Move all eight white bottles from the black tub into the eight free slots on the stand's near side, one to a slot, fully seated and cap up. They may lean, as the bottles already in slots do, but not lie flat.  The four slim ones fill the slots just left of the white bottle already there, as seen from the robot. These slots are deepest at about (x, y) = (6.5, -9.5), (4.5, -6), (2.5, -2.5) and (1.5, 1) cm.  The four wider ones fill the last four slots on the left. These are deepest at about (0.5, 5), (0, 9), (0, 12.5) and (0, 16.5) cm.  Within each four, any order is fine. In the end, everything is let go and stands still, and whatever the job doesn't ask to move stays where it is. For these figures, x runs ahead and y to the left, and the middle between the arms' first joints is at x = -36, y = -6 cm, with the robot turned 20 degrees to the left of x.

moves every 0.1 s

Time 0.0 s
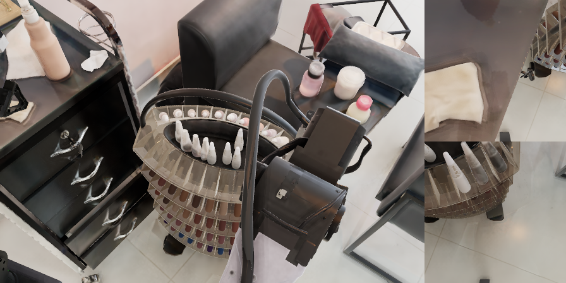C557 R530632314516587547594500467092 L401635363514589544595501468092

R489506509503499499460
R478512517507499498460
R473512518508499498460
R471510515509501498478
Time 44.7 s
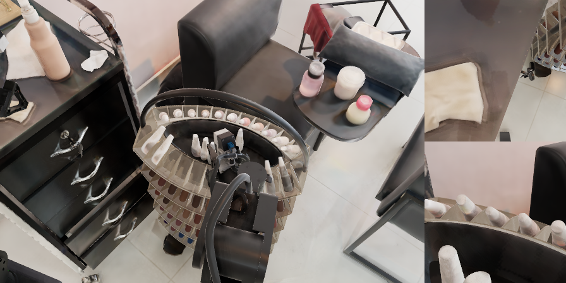C557 R499687370459515590591502541013 L401635363514589544595501468092

R500500500500500500495
R500500500500500500495
R500500500500500500495
R500500500500500500506
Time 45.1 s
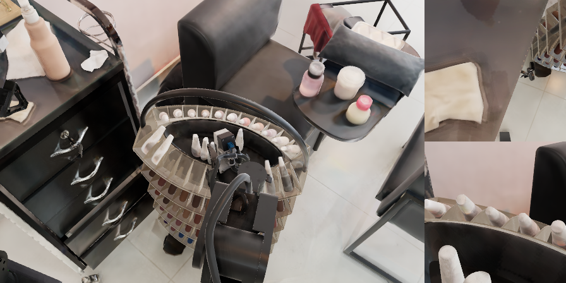C557 R499687370459515590591502541013 L401635363514589544595501468092

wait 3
R501495499501500499500
R501491498502500498500
R502485496504499497500
R502479494506499497500
R503472493509499496500
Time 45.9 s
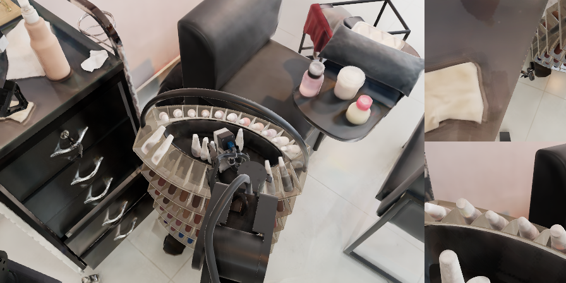C557 R499685370459513590591500541013 L401635363514589544595501468092

R504469491510499496500
R503470488510498497500
R504470486510498498500
R507467484510498500500
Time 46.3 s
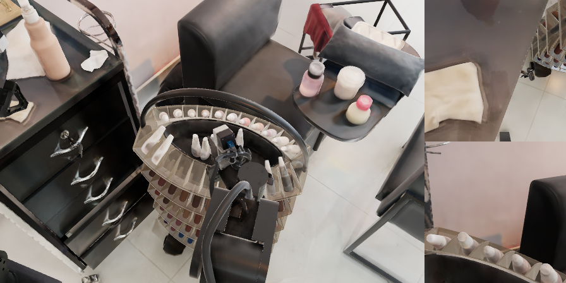C557 R499676369459504591591493542013 L401635363514589544595501468092

R508464482508499503500
R510470480499500505500
R511476480491501505500
R512483481488502503500
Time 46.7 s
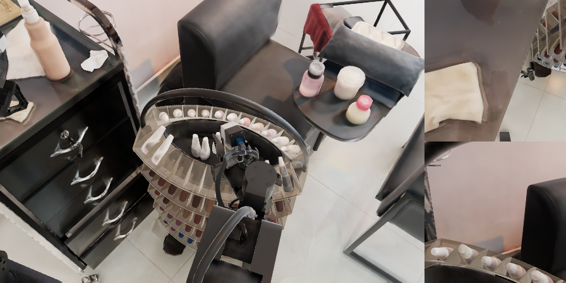C557 R502669365460507591592500540013 L401635363514589544595501468092

R510486483488502500500
R509490485488503497500
R510488489490503494500
R514483493492504491500
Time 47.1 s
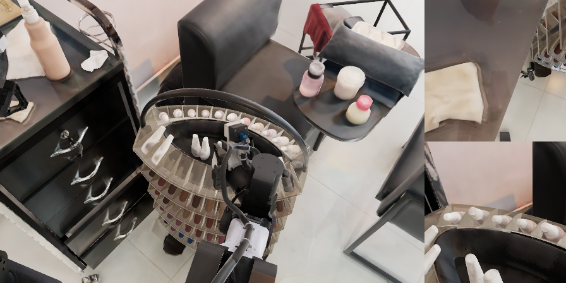C557 R503672360461527588592513537013 L401635363514589544595501468092

R517483494491505490500
R519487493489506489500
R520488493489506488500
R522491494488507487500
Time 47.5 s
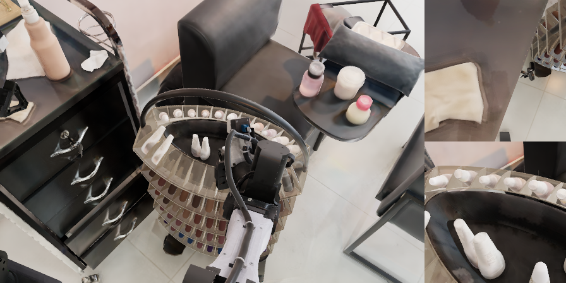C557 R506673357467548581594516529013 L401635363514589544595501468092

R523493494488508486500
R524499494487509485500
R524503494487509485500
R523512497491509488500
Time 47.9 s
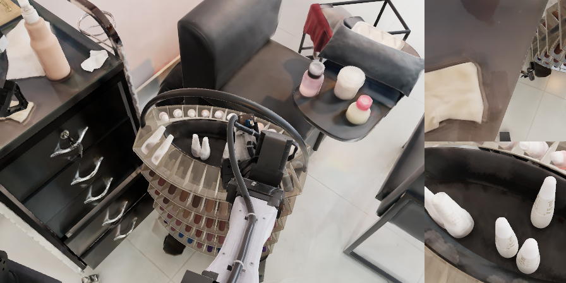C557 R512676355480566573598511517013 L401635363514589544595501468092

R520519500494508491500
R514521499496506495500
R509521499499505499500
R506522498502504502500
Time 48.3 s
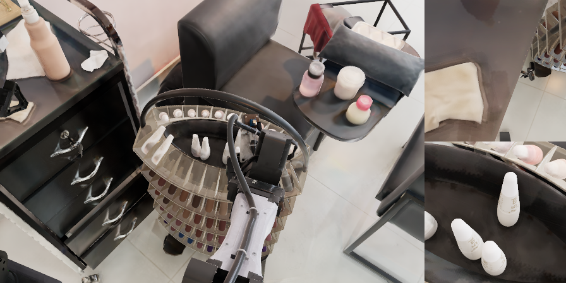C557 R517680358489566574599504511013 L401635363514589544595501468092

R503526495501504504500
R502523492499503504500
R501518493499502505500
R502515494500502504500
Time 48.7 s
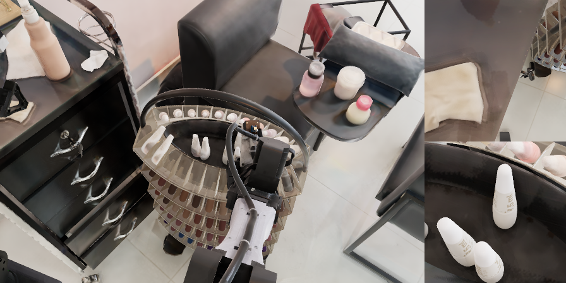C557 R517684359490564576600505508013 L401635363514589544595501468092

R501517494500502504500
R501517492500501505500
R501517492499501505500
R501516492499501504500
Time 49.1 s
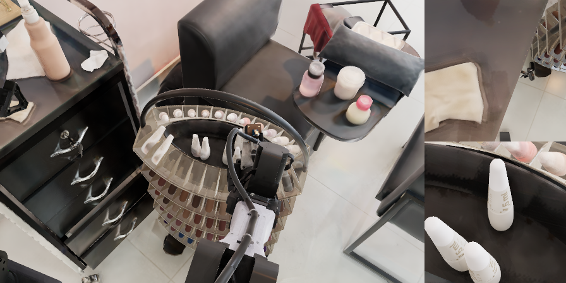C557 R517687359491562578600507507013 L401635363514589544595501468092

R500514492499500504500
R500512492498500504500
R500511491497500503500
R500510491497499503500
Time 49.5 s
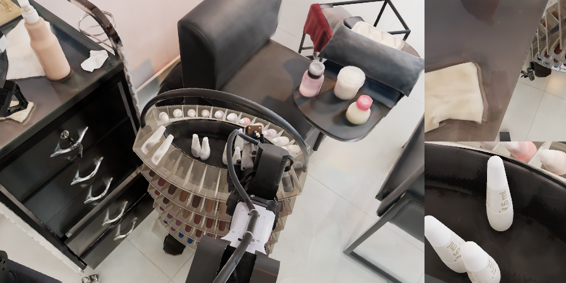C557 R518688359491561578600507506013 L401635363514589544595501468092

R500509492498499503500
R500509492498499503500
R499508493498499502500
R499504496
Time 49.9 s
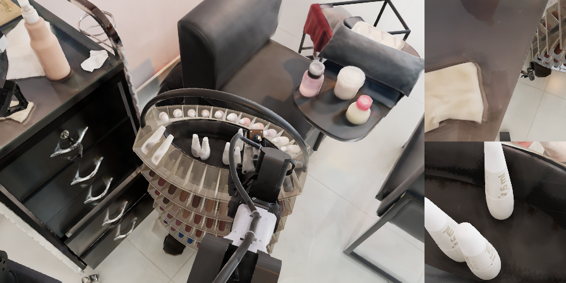C557 R518690358489563577599510506013 L401635363514589544595501468092

R499500498
hold
hold
hold
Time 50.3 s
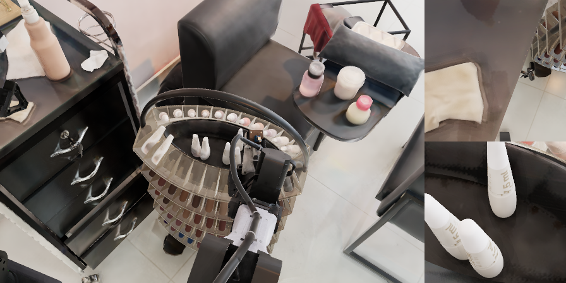C557 R517690357488563577599510507013 L401635363514589544595501468092

hold
R500499500500500499514
R501499500500500499510
hold
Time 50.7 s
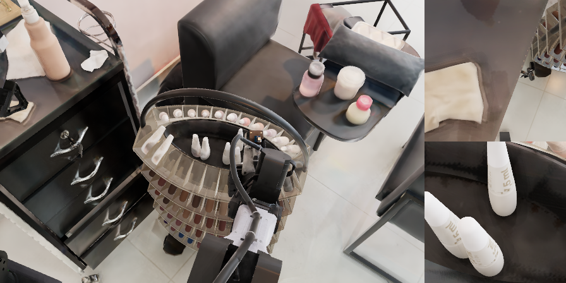C557 R517690357488563577599511507023 L401635363514589544595501468092

hold
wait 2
R501498500
R500495499499508496500
R498491497498515493500
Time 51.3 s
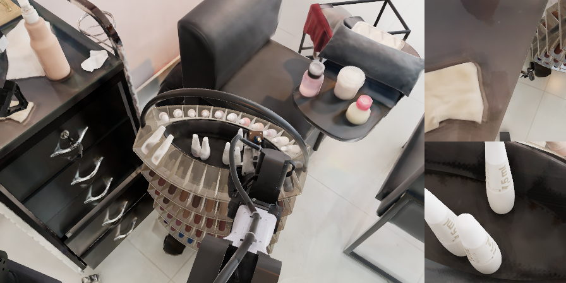C557 R517690357491564577600508504023 L401635363514589544595501468092

R495487496498521490500
R493485497499524488500
R488487499501526488500
R483487500504527488500
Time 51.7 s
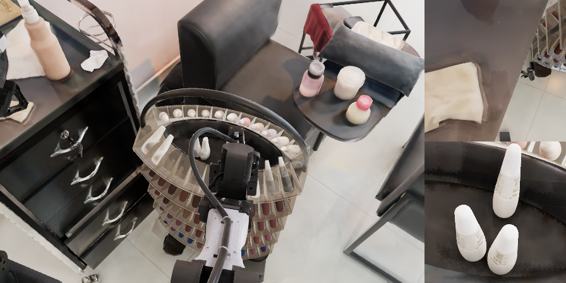C557 R510687357511565576599496489023 L401635363514589544595501468092

R477488503508525490500
R476485507512524492500
R483487506512521495500
R481492506512521497500
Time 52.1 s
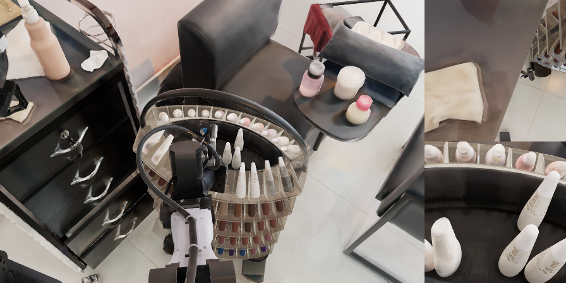C557 R499683359527555579596490474023 L401635363514589544595501468092

R479493508513520499500
R481493509512517499500
R484487510513516500500
R486484511513515501500
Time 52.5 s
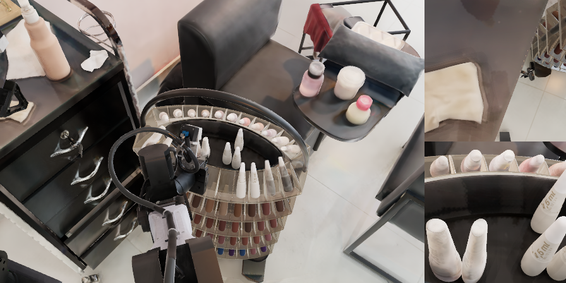C557 R492683361538548579592490462023 L401635363514589544595501468092

R484484510513514501500
R487486509512512502500
R489488508511511502500
R491488508510509502500
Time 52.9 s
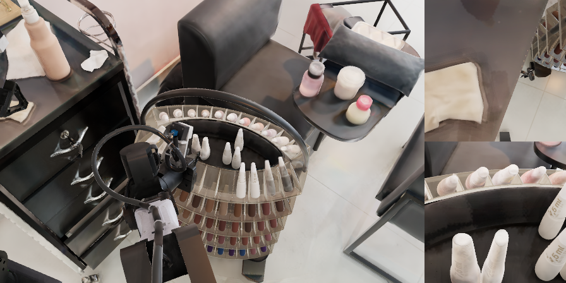C557 R488681363544542579589493454023 L401635363514589544595501468092

R490489508509508501500
R489490507508507501500
R488490507508507501500
R488491507508507502500
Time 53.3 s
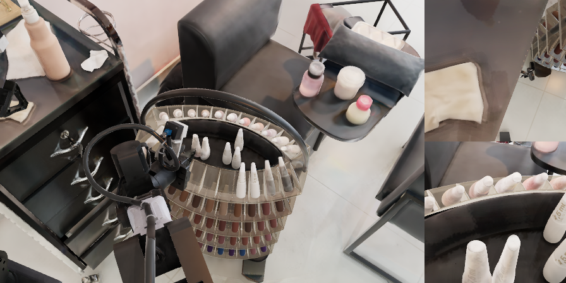C557 R485680364548539579587495450023 L401635363514589544595501468092

R491492506507506502500
R494493504506505501500
R496494503505504501500
R495495503504503501500
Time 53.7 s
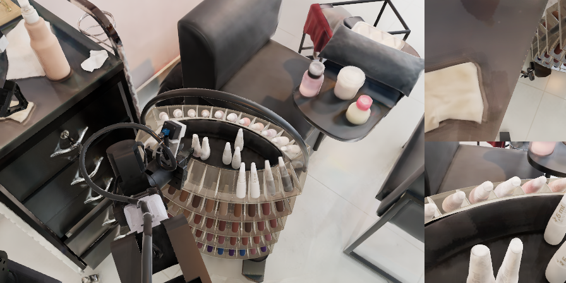C557 R485679364549537579585497448023 L401635363514589544595501468092

R495495504504502501500
R495495504504502501500
R496496503503502501500
R497497502
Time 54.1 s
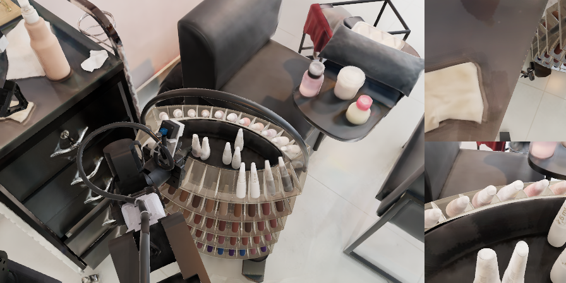C557 R484678365550536579585499447023 L401635363514589544595501468092

R499498501
hold
hold
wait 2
R503502507
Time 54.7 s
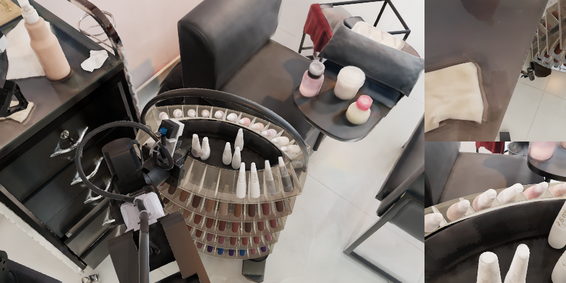C557 R484678365551535579584500446023 L401635363514589544595501468092

R507504513
R510505517
R512505517
R512504516
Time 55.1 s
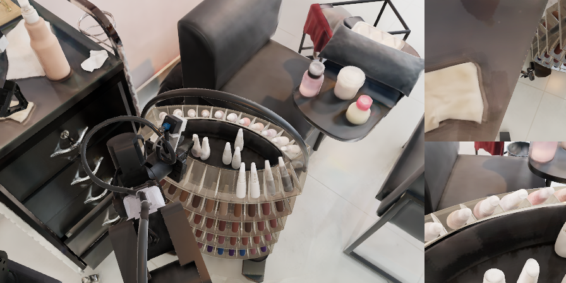C557 R485679370552534578583501445023 L401635363514589544595501468092

R509503513498497499500
R508503512498497499500
R507503511498497499500
R507503511498497499500
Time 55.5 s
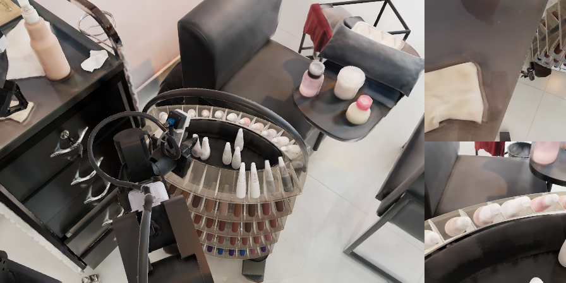C557 R487680373551535578584500445023 L401635363514589544595501468092

R507503510499497499500
R507503510
R506503507
R505502505
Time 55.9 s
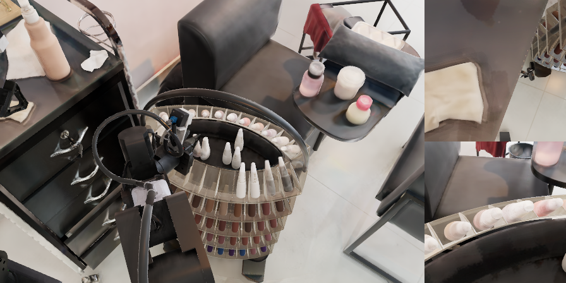C557 R488681374551534579584500446023 L401635363514589544595501468092

R503500504
R503500503
R504500503
R503501502
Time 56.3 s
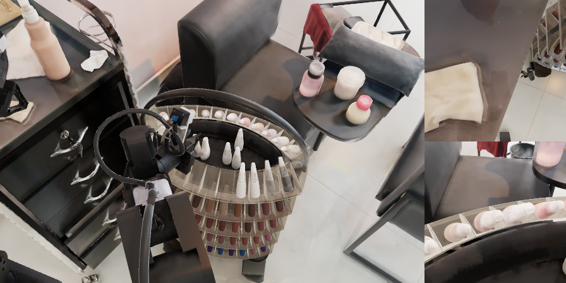C557 R489681375550535579585499447023 L401635363514589544595501468092

R502501501
hold
R502503503
R504506506
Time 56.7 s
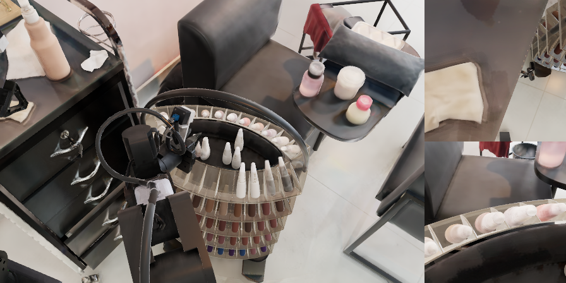C557 R489681376550535580585499447023 L401635363514589544595501468092

R503506505
R502507503
R501505503
R502507503
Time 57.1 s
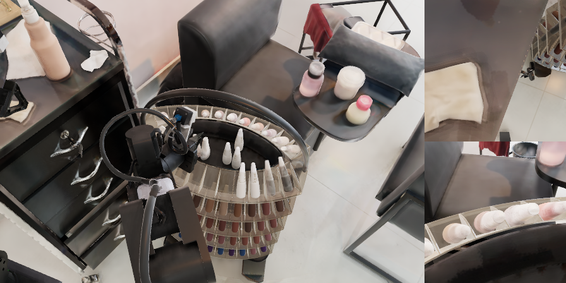C557 R490683377549535580585499448023 L401635363514589544595501468092

R502507502
R501508501
R501508501
R501507500
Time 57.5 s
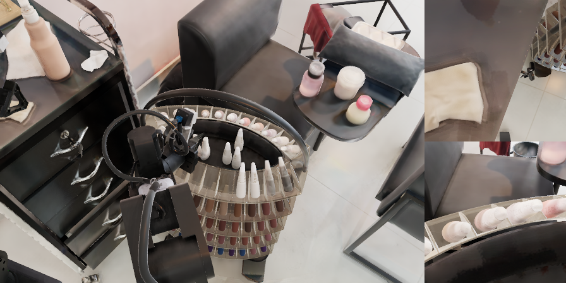C557 R490685378549535580585499448023 L401635363514589544595501468092

R501505499
R501503498
R501502498
R501502498
R501503498
R501502498
R501502498
R501502498
R501502498
R501502498
R501502498
R501502498
R501502498
R501502498499501500495
R501501499499501500495
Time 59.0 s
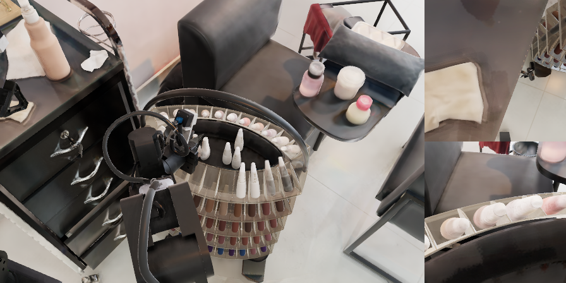C557 R490686378549535580585499448019 L401635363514589544595501468092

R501501500500501500492
R500500500500501500492
R500500500500501500493
R500499500500501501495
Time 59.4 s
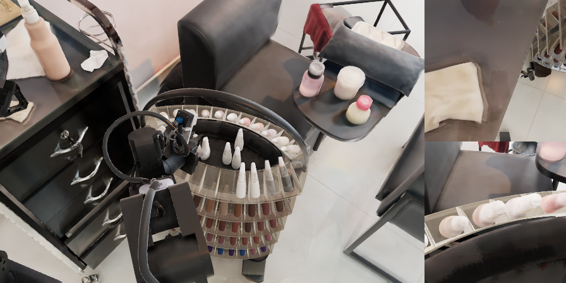C557 R490687377550535579585499447016 L401635363514589544595501468092

R500499500500500500495
R500499501500500500506
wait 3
R499494501503499500500
R498489501505499500500
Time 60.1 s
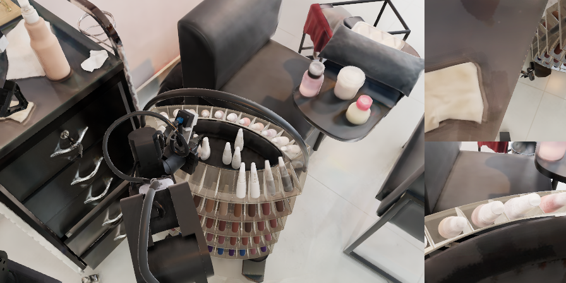C557 R490686378550535580585500447016 L401635363514589544595501468092

R496481501509499499500
R495476499511498498500
R494467496512499494500
R491460493513499492500
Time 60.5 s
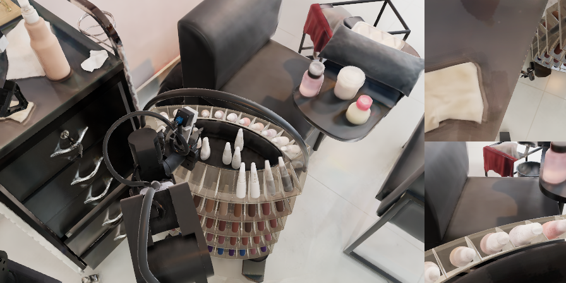C557 R490680379550523583585506447016 L401635363514589544595501468092

R487452490509497493500
R485448488504496494500
R486453488499496501500
R486461490497497507500
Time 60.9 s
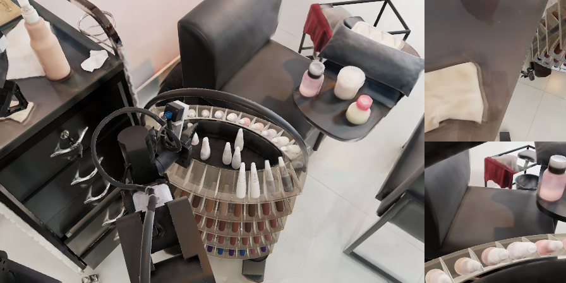C557 R488672375550525583586498449016 L401635363514589544595501468092

R484467495497497513500
R481466499500496519500
R478469500499495523500
R476473501498495525500
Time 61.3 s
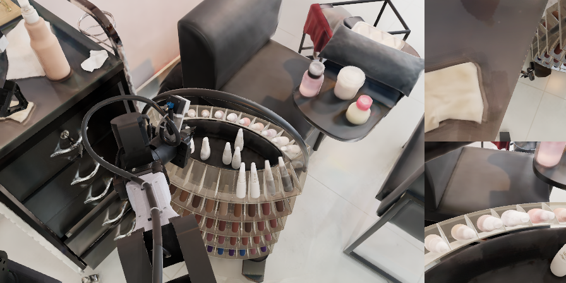C557 R486670371546544577586497450016 L401635363514589544595501468092

R475479502497495526500
R475484502495495526500
R475491501493495526500
R475496501492495525500
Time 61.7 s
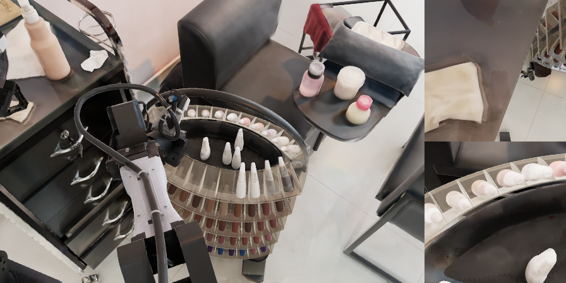C557 R481671369534563570587506452016 L401635363514589544595501468092

R478509501491494521500
R478522501490493517500
R481531502494493507500
R484528504499495500500
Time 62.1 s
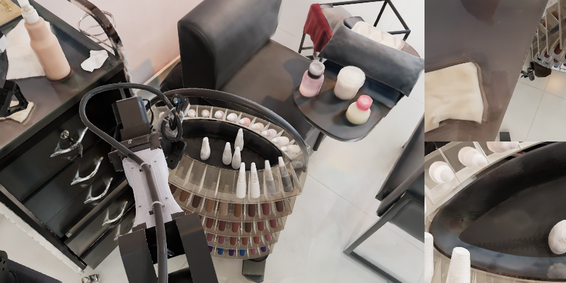C557 R477678369523573564588512454016 L401635363514589544595501468092

R490521503502496497500
R494521500501497494500
R496518501501497493500
R497516502501497493500
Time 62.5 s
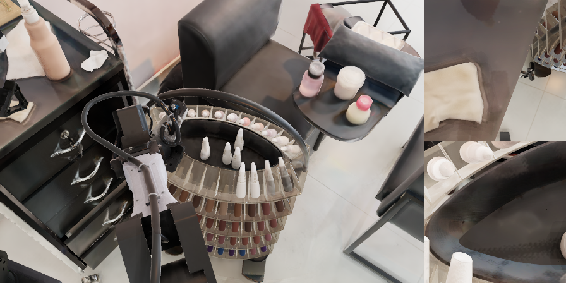C557 R476684371525571566589511455016 L401635363514589544595501468092

R497511500501497494500
R498509500501497495500
R497508501501497496500
R497509502500497497500
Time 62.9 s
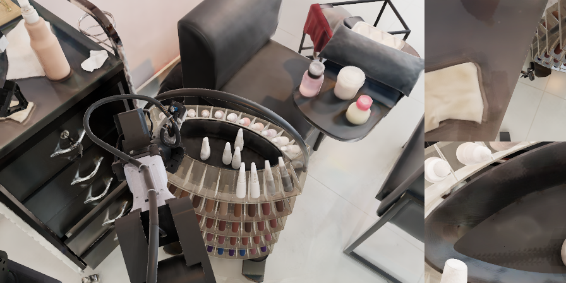C557 R477686372526570567589509455016 L401635363514589544595501468092

R497508500500497497500
R498507501500498497500
R500508502500498498500
R500507502
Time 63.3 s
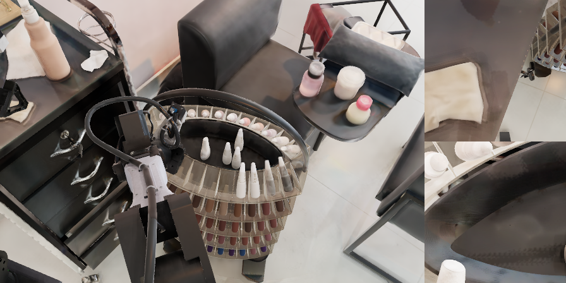C557 R477689372527570566589507456016 L401635363514589544595501468092

R499504501
R498502500
R498502500
R498502500
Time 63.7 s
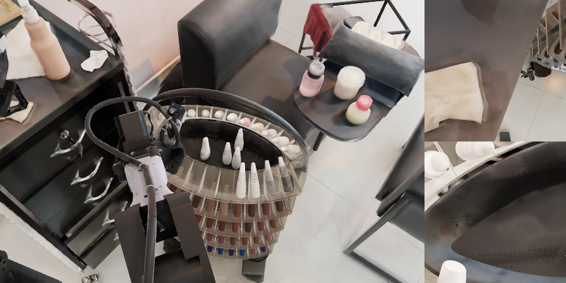C557 R477689372527570567590507457016 L401635363514589544595501468092

R498503500
R499503499
R500502499
R500502499
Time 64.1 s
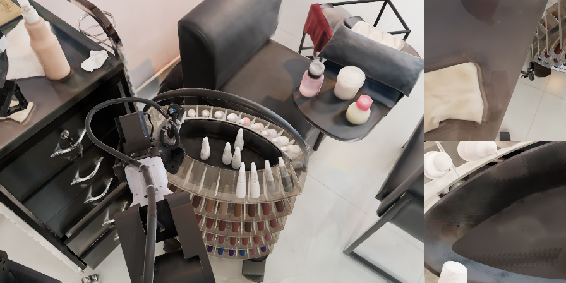C557 R476689372526569567590507457016 L401635363514589544595501468092

hold
hold
R500501499500500500514
R500501499500500500510
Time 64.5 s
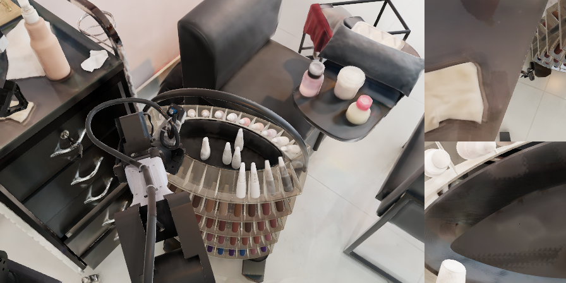C557 R477690372527569567590506457025 L401635363514589544595501468092

hold
hold
hold
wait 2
R504496498504496500500
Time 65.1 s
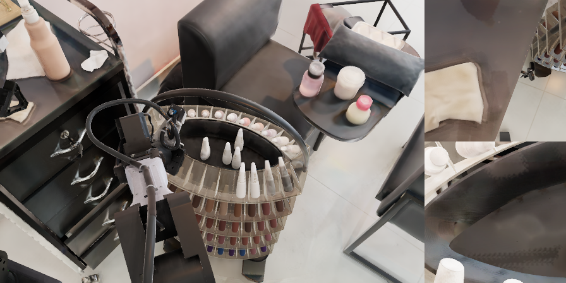C557 R477690372526569568590507458027 L401635363514589544595501468092

R507493496507491500500
R512489490508486499500
R515479491510482499500
R517475490511480498510
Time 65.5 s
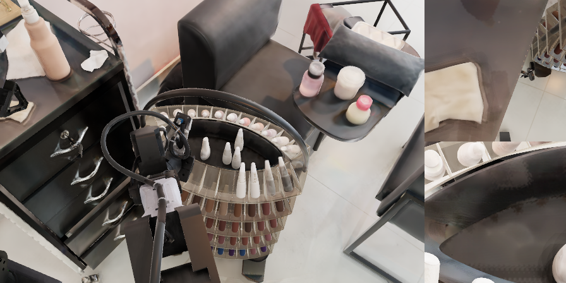C557 R481689370519561577594510469029 L401635363514589544595501468092

R516478488511479496510
R516481486511478494505
R515482486511479493500
R508485490507483495500
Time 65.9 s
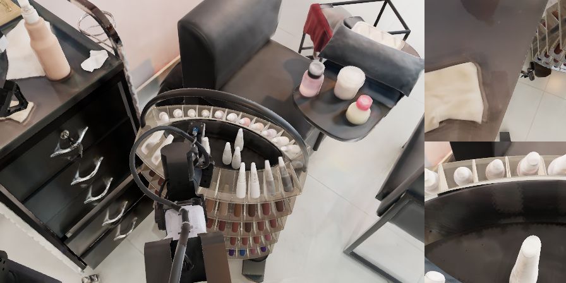C557 R490686365510550586599507485036 L401635363514589544595501468092

R505486491507484495500
R504484493508485497500
R506484492508486497500
R503484494507487498500
